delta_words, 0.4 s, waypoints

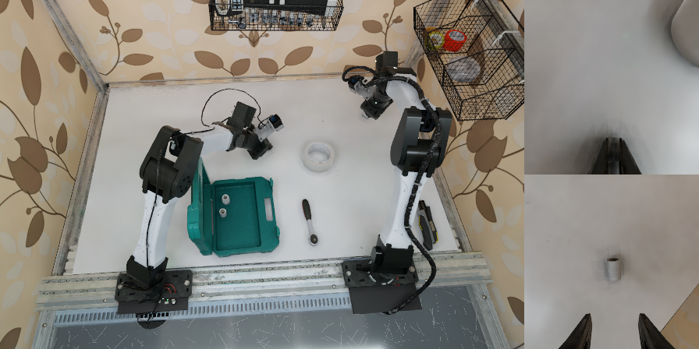R 378 842 719, 13 93 34, 68 -34 65, 39. L 24 900 610, 59 74 31, 47 -1 -88, 11. Camera 917, 0 87 49, 100 0 0

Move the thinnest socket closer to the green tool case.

R right 0 open 1 L tipaway 0 open 14
